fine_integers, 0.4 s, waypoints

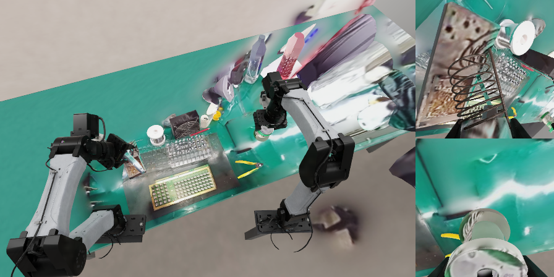R 327 -253 156, 5 1 -100, 5 -100 -1, 66. L 224 257 174, 34 -37 -86, 72 -49 49, 45. Camera -110 -3 895, 47 -3 -88, -3 -100 2
32655,-25295,15574,-31303,-836,-821,6595,22355,25688,17412,23404,11944,1884,4525

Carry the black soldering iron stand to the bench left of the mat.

34555,-17361,11568,-31363,-774,18,2463,25373,35268,16734,23527,9679,2687,0
